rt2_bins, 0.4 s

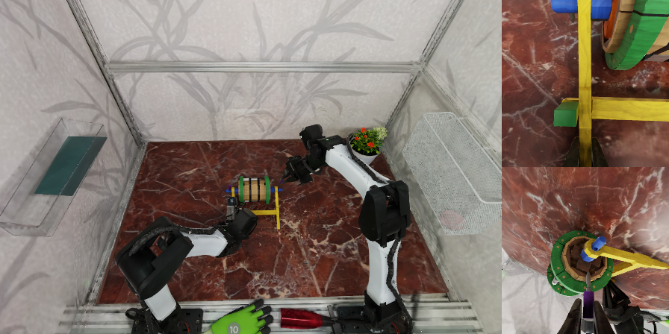R 423 -68 134, 8 57 -82, -84 -40 -36, 10. L 312 115 20, 69 2 -73, 5 -100 2, 10. Camera -124 66 885, 63 -1 -78, -1 -100 1

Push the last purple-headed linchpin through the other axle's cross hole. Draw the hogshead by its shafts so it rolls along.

0 129 133 119 128 137 122 245 128 128 128 128 128 128 245
